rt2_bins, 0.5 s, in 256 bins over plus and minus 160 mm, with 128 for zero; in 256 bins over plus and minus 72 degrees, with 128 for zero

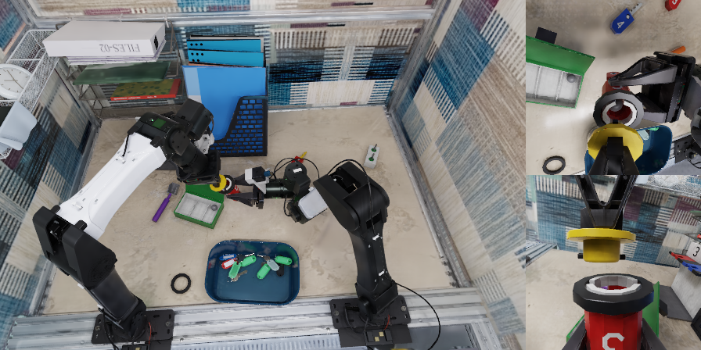R 316 44 141, 2 100 4, 98 -3 18, 40. L 296 79 223, 14 -33 -93, -9 -94 32, 11. Camera -148 -19 889, 56 -3 -83, -6 -100 0

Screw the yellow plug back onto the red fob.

0 128 128 128 128 128 128 255 128 129 128 128 128 128 255
